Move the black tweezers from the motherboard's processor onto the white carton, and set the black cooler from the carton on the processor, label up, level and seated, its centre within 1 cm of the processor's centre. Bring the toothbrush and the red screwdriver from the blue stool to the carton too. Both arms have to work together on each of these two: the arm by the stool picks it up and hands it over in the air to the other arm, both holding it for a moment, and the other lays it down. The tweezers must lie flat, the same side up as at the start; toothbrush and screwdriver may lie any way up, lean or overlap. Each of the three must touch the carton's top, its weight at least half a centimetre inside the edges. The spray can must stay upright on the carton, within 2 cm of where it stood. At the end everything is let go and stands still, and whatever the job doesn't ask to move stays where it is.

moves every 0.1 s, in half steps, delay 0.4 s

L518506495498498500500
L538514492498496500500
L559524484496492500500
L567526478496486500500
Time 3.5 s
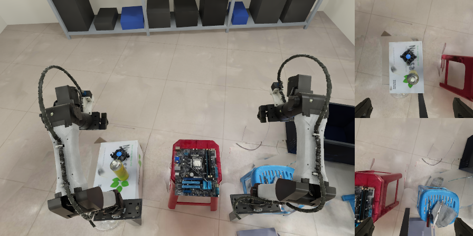C555 R590665367499589546600498506093 L412665360495588547600502506093

L565524478498480500500
L561528478498476500500
L557532480496472498500
L557532480496470498500
L557532482496468498500
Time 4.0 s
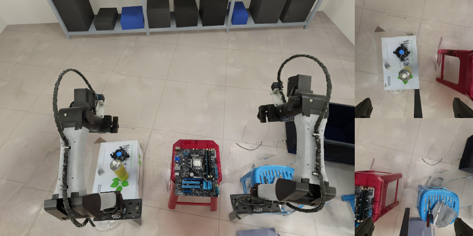C555 R590665367499589546600498506093 L422670358497590543600502503093

L557534480496468500500
L557538482494466500494
L557540482490466501494
L557542482490466499488
L555544481488466499488
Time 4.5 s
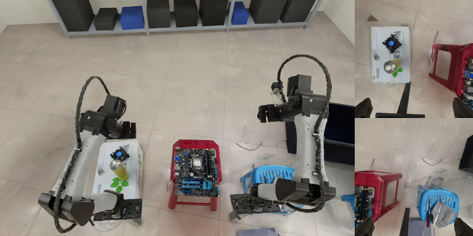C555 R590665367499589546600498506093 L440677353495593537600502510093

L555546477488466501488
L557546478488468501488
L557546476488468501488
L557546476488468501488
L559546478490468499488
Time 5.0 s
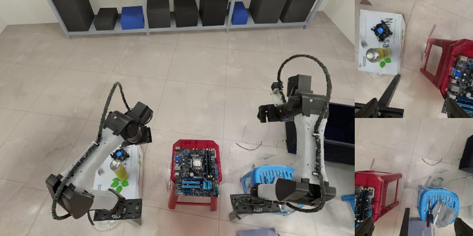C555 R590665367499589546600498506093 L454685350493595531598501520078

L563546478490470497488
L565544478490470495488
L567544478488472495488
L569544480488472495488
L571542482488474493488
